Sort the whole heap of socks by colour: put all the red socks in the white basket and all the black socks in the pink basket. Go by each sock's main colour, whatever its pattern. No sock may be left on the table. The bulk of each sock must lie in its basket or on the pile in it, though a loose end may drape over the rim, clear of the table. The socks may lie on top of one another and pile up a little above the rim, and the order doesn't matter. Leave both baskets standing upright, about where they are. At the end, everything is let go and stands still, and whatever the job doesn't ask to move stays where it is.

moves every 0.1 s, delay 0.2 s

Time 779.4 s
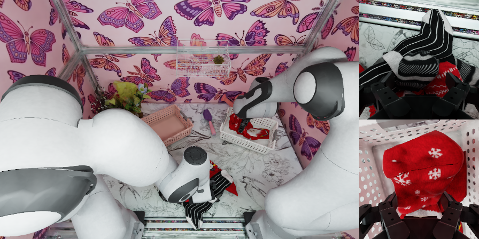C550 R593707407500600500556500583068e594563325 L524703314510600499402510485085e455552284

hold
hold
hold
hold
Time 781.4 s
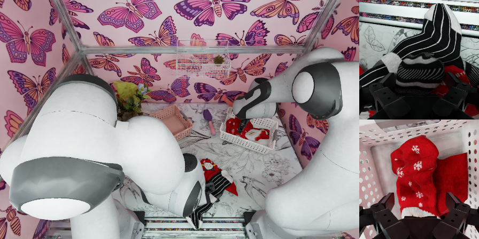C550 R593708408500600500556500583083e594563326 L524708314519598502403519486085e465554288

L499497500500500500460
L499497500500500500460
L499498499500500500460
L499499499500500500460
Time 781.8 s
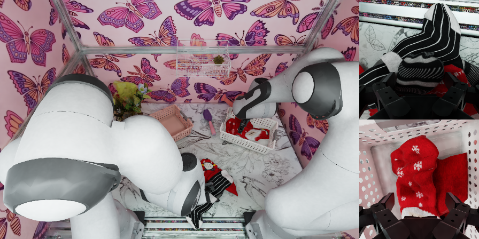C550 R593708408500600500556500583083e594563326 L524707315519598502403519486079e464554288

L500498499500500500460
L500497499500500500460
L499485500
L499474501
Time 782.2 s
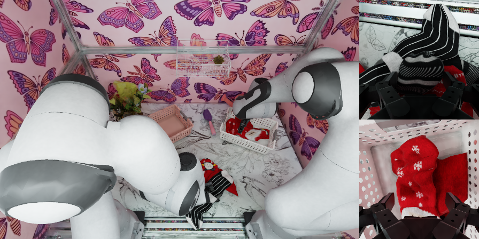C550 R593708408500600500556500583083e594563326 L524706314519598502403519486075e461553286

R500486500 L492459508500500502490
R500473499 L486454513500500504490
R502463496 L480456522499500505490
R504465493 L477461527499500505490
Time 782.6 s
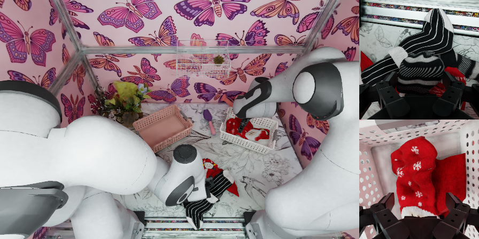C550 R593705408500600500556500583083e594562324 L522694316518598502403518486075e445552277

R506470491 L474468532499500505490
R507470490 L473469534500500505490
R508468487 L473469533499501504490
R509467486 L473469533499501504490
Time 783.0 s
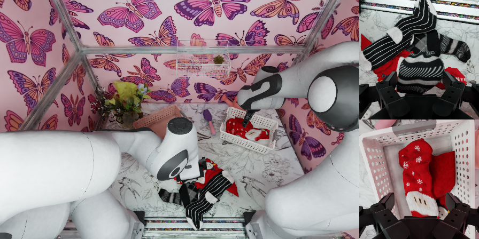C550 R595690406500600500556500583083e595556312 L512679328511599501402511486075e430556262

R511468484 L473468534499500505490e505503488
R512468484 L473469533500500505490e509502492
R512469482 L473469533500501505490
R513468481 L473469533499501504490
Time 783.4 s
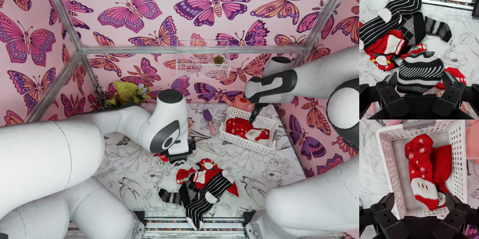C550 R598676401500600500556500583083e595553299 L501666343505600500401505486075e429558257

R508482488 L485482519
R504495496 L497495506
R500505501 L504504496
R500503501 L503501499
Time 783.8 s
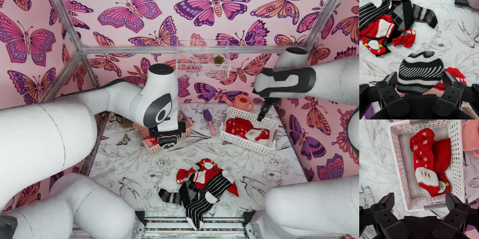C550 R602665395500600500556500583083e595551287 L492656353500600499401500486075e431557256

L501499501
hold
hold
hold
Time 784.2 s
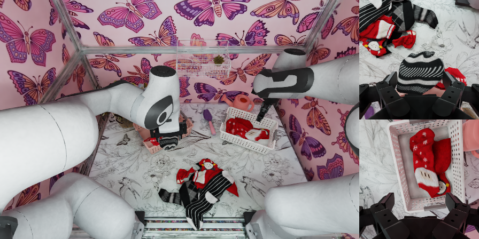C550 R602666395500600500556500583083e595551288 L493656353500600500401500486075e431557257

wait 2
L507510504500494500490
L513520509500488500490
L518528513500485501490
L518527514500485501490
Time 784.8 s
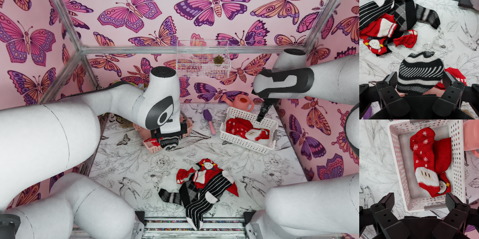C550 R602666395500600500556500583083e595551288 L494659354501600500402501480075e433556259

L518524513500485500490
L518525512500484500490
L518527513500484501490
L519526514501485501490
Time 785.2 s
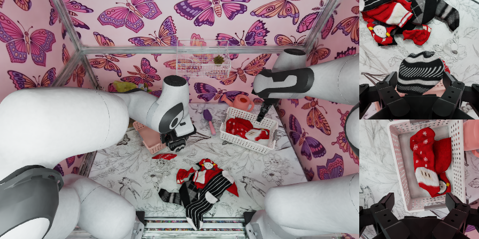C550 R602666395500600500556500583083e595551288 L501670359500600499409500458075e442553271

L518525514501485501490
L517526513500485500490
L518526514500485500490
L519526515500485500490
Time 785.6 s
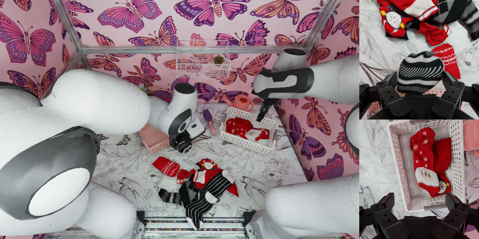C550 R602666395500600500556500583083e595551288 L509681363500600500422500438075e451552286

L519525514500485501490
L518525514500484501490
L518525515501484501490
L519525515501485501490
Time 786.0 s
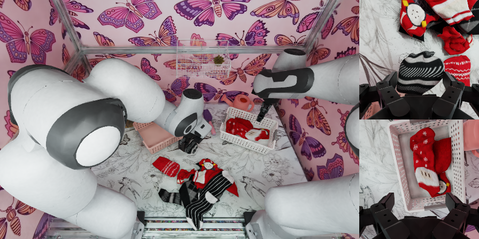C550 R602666395500600500556500583083e595551288 L516692369500600499438499421075e457555302

L519524515501486501490
L517520514500487500490
L511514510500491500490
L508511508500494501490
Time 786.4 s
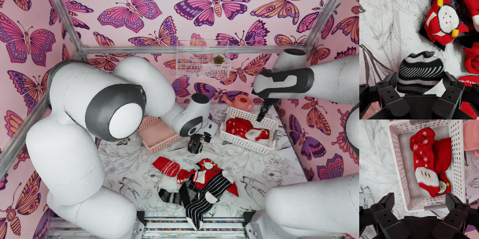C550 R602666395500600500556500583083e595551288 L524702374500600499458499409075e463560315

L508510506501494501490
L509511506501495501490
L504507504
L503505504
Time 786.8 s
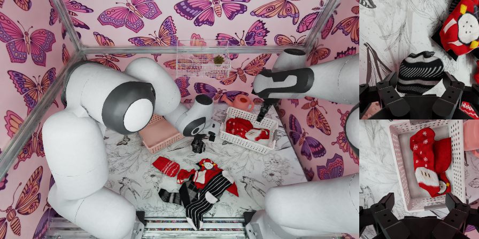C550 R602666395500600500556500583083e595551288 L528707377500600499467499405075e466564321

L504504504
L505506504
L505507504
L504506504
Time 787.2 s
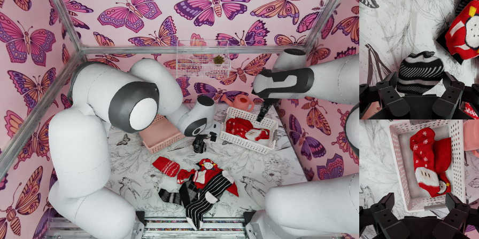C550 R602666395500600500556500583083e595551288 L529709378500600499468499405075e468565323

L503505504
L502503502
hold
hold
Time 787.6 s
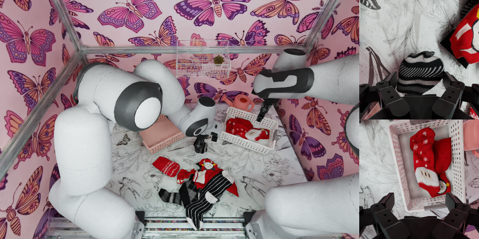C550 R602666395500600500556500583083e595551288 L531711379500600499468499405075e469567325

hold
L493486506
L487471510
L478455515
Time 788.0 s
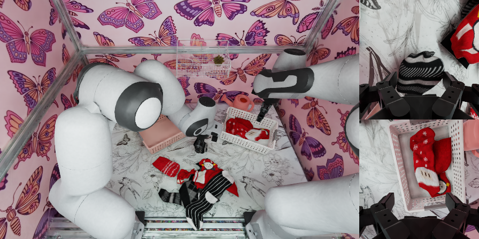C550 R602666395500600500556500583083e595551288 L531711380499600500468500405075e468566324

L475452514
L474462515
L473471516
L474483517
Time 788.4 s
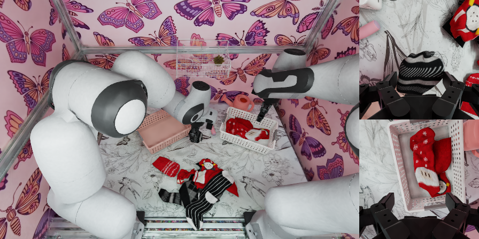C550 R602666395500600500556500583083e595551288 L522693387499600501469500405075e462560316

L475488517
L475494518
L474496518
L473499519
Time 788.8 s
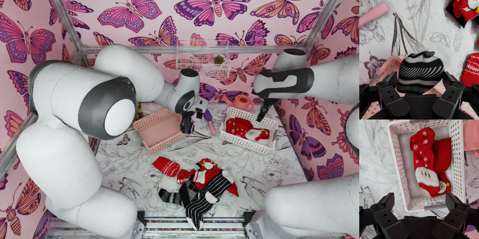C550 R602666395500600500556500583083e595551288 L511686395499600500469500405075e457558313

L474500519
L474501519
L474500519
L474503519
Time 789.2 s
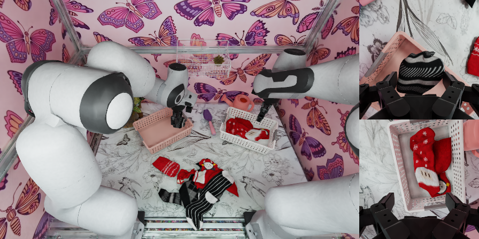C550 R602666395500600500556500583083e595551288 L499686403499600500469500405075e455558315

L475507519
L479517517
L482522515
L489529509
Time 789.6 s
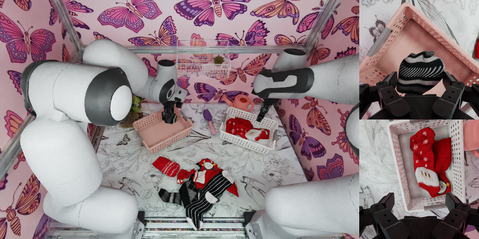C550 R602666395500600500556500583083e595551288 L488688411499600500469500405075e453560319

L493531507
L497533503
L499533502
L500530501
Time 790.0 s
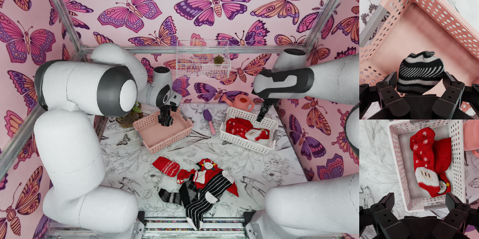C550 R602666395500600500556500583083e595551288 L484700415499600500469499405075e453565328

L501526501
L501514502
L500504501
L500497501500499500514
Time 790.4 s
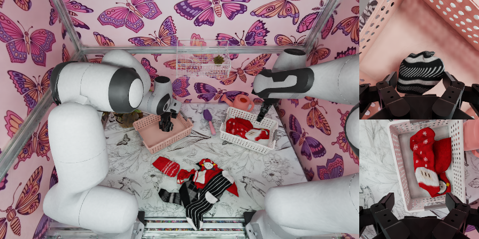C550 R602666395500600500556500583083e595551288 L484712415499600500468499405075e455569335

L500497499500499500510
L500498499500500500510
L500498499500500500505
L499482498
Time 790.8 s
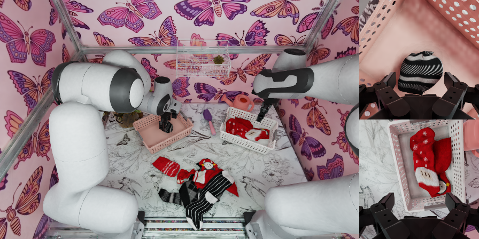C550 R602666395500600500556500583083e595551288 L484712415500600500469500405082e455570335

L498466498
L494452494
L490451490
L484457485
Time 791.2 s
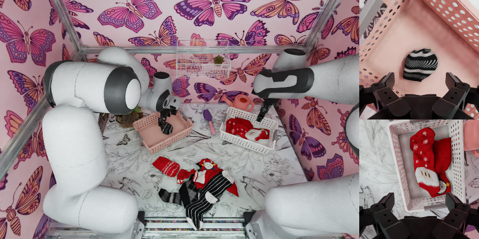C550 R602666395500600500556500583083e595551288 L483702415499600501469501405085e454566329

L480458483
L477459480
L475460479
L474462478
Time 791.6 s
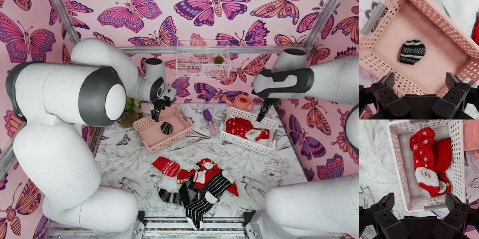C550 R602666395500600500556500583083e595551288 L476683410499600501469500405085e450557314

L474463479
L474463479
L474463479
L485479487
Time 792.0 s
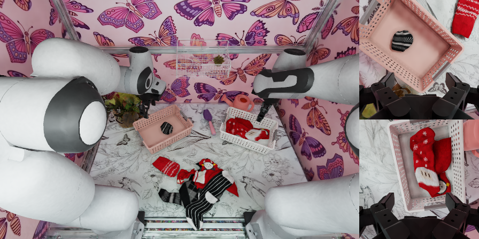C550 R602666395500600500556500583083e595551288 L465666402499600501469500405085e446552297

L497495495
L504506501
L502503501
L499497500
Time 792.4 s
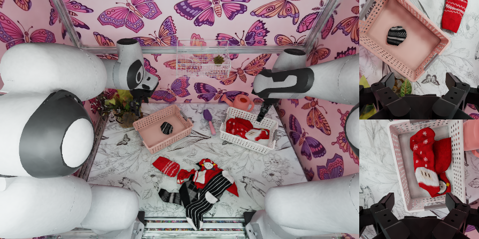C550 R602666395500600500556500583083e595551288 L460659398499600500469500405085e444551287

L499498498
hold
hold
hold
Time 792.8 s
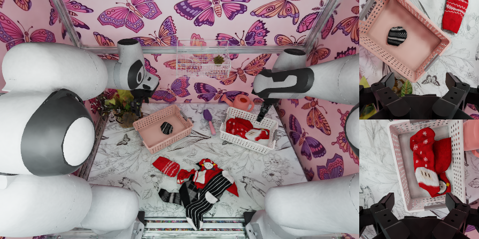C550 R602666395500600500556500583083e595551288 L460659398500600500469500405085e444551288

hold
R487503496500500501460 L499501498500500500470
R474505491501499503460 L497501495500500500470
R464507487502499504460 L496500492500500500474
R466506487502500503460 L496498491500500500483
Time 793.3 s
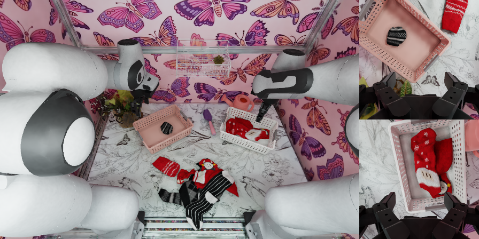C550 R599667394499600500556500583075e595551287 L460659398500600500469500405076e444551288

R468506488502500503470 L497499492500500500492
R466506489502499503479 L497500492
R466506487502499503489 L497500492
R467506487501499503500 L497499492
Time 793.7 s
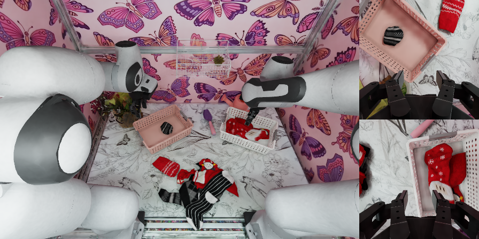C550 R585670389495600503555500584036e594551283 L458659395500600500469500405055e444551285

R467506488501500504500 L497499492
R467507489501500504500 L496500492
R466507488502499503500 L496499491
R466506487502499503500 L496499491
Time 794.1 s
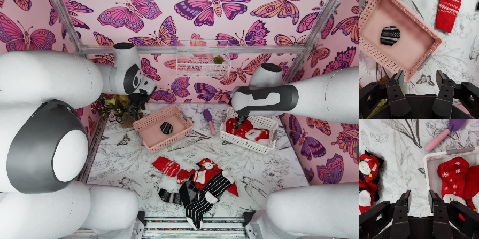C550 R571672384491600505554501584030e593551280 L457659392500600500469500405055e444551282

R467505488502500503500 L497499491
R467506488501500503500 L496500492
R466507488501499503500 L496500492
R466507488501499504500 L496499492
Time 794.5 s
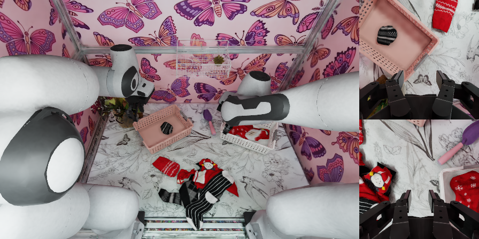C550 R557675379488599507553501585030e592551279 L456659389500600500469500405055e443552278

R467507489502500504500 L497499491
R467507489502500503500 L497499491
R465507488501499503500 L496499491
R466507488501499503500 L495499491
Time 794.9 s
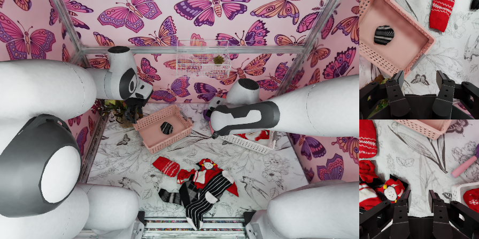C550 R543677374483598509552501586030e591551279 L454659386500600500469500405055e443552275

R466507489501500504500 L496499491
R466507489501500503500 L496500491
R466507488501499503500 L496500492
R466507489502499503500 L495499492
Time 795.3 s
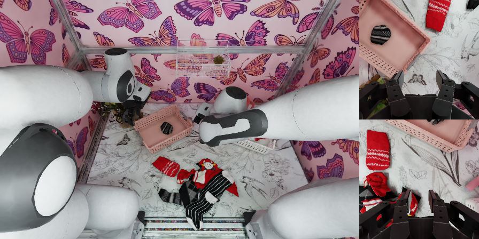C550 R529680369479597511551501586030e589551282 L453659383500600500469500405055e442552272

R466507489502500504500 L496499492
R466508488501500503500 L496499491
R466507489501499503500 L496500491
R465506489501499503500 L495500491
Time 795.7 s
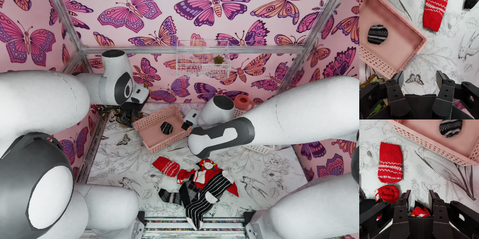C550 R515683364475596514549500587030e585552286 L452659380500600500469500405055e442553268

R466508489501500503500 L495499491
R467510489501499503500 L496499492
R468513490501499503500 L496499492
R469516490501500503500 L496500492
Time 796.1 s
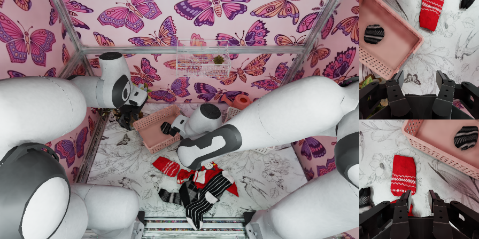C550 R501685359471594515548501588030e580553292 L450659377500600500469500405055e442554265

R471520491502500503500 L495500491
R474524492502499503500 L495499491
R482527495 L496499492
R488524499501500502500 L497499493
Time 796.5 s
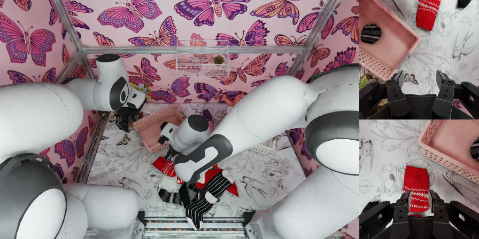C550 R489692355467593517547501588030e573556302 L449659374500600500469500405055e441555262

R492519501 L497500495
R497511500 L497500496
R498510501 L497500497
R499510502 L498499497
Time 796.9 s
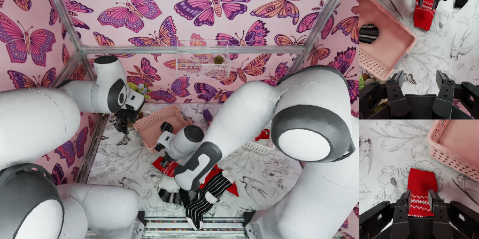C550 R485701353464592518547501588030e564561309 L448659371500600500469500405055e441555259

R499513501 L498499497
R499512501501499501500 L498499497
R499508501 L498500497
R500508501 L498500497
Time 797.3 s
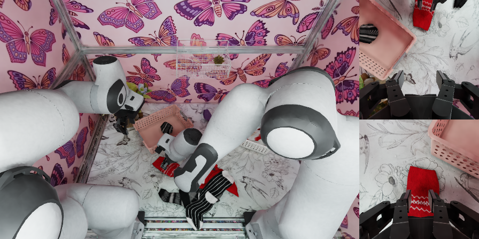C550 R484705353464592518547501588030e561564311 L448659371500600500469500405055e441556258

R500508501 L498500497
R499508502 L498499497
R499506501 L498499498
R499503501 L498499498
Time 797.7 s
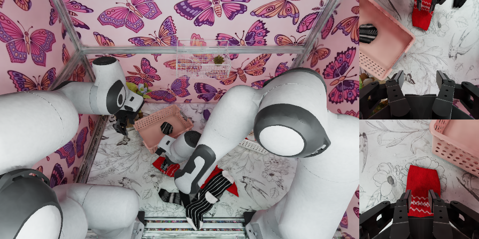C550 R485708353463591518546501589030e559565313 L448659370500600500469500405055e441556257

hold
hold
hold
hold
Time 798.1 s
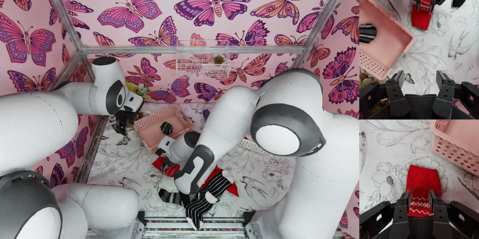C550 R484709353463591518546501589030e558566314 L447659370500600500469500405055e441556257

hold
R500504501
R501506503
R501508503
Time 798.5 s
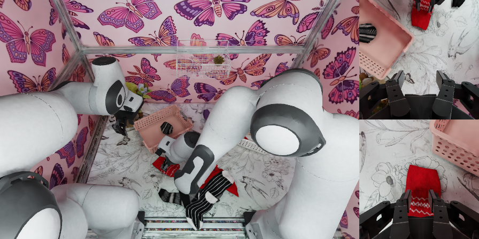C550 R484709353464591518546501589030e558566314 L447659370500600500469500405055e441556257

R500507504501499499500
R500506502
R499506501
R499506500
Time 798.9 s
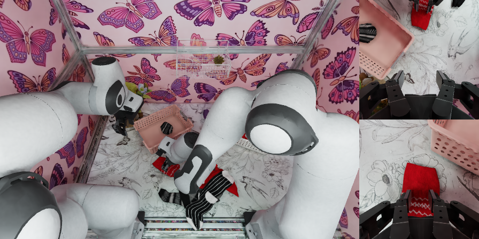C550 R485712354464592518545500589030e556568315 L447659370500600500469500405055e441556257

R500506501
R499505500
R500505500
R499505500
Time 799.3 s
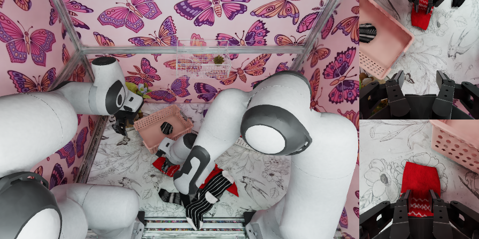C550 R485714354465592518545500589030e555569316 L447659370500600500469500405055e441556257

R500507500
R500500500
hold
hold
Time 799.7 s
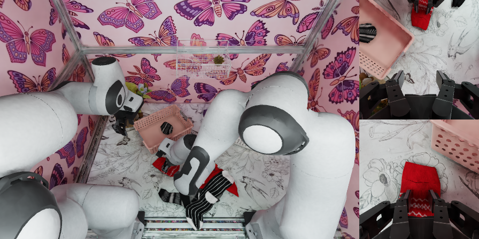C550 R485715355464591519545499589030e554570317 L447659370500600500469500405055e441556257

hold
R500500500500500500470
R500501500500500500470
R500501500500500500474
